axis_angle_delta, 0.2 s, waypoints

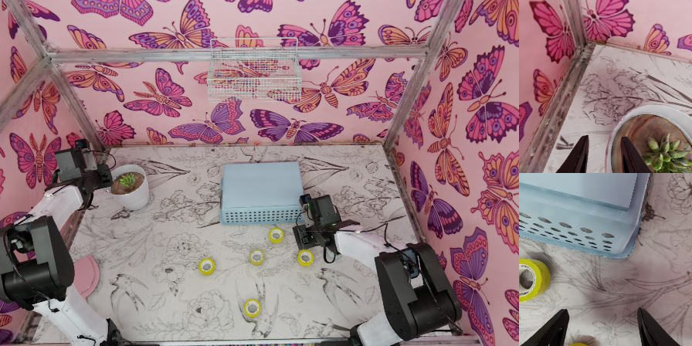R 330 -203 40, 48 15 -86, 30 -95 0, 68. L 489 445 151, 75 19 -63, 25 -97 1, 32. Camera -125 -51 892, 63 -1 -77, -2 -100 0

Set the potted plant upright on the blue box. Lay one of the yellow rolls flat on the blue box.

right position: 0.0 0.0 0.0; gripper: 6.8
left position: 0.0 0.0 0.0; rotation: 0.27 0.96 -0.11 0.1; gripper: 3.2
